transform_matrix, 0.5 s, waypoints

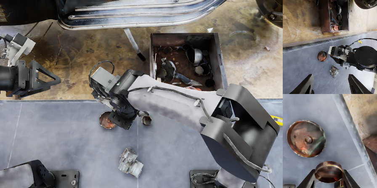R 199 27 211, 3 8 -100, 86 -51 -1, 43. L 243 218 374, 20 -71 -67, -6 -69 72, 61. Camera 8 -16 884, 37 -1 -93, 0 -100 1
right matrix: 0.505 0.863 0.030 0.199 0.859 -0.506 0.076 0.027 0.081 -0.012 -0.997 0.211; gripper: 0.043
left matrix: 0.979 -0.056 0.198 0.243 0.104 -0.693 -0.713 0.218 0.177 0.718 -0.673 0.374; gripper: 0.061

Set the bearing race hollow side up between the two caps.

right matrix: 0.526 0.850 -0.008 0.192 0.850 -0.526 -0.015 0.015 -0.017 0.001 -1.000 0.193; gripper: 0.031
left matrix: 0.980 -0.050 0.191 0.240 0.106 -0.681 -0.724 0.218 0.167 0.730 -0.662 0.385; gripper: 0.062
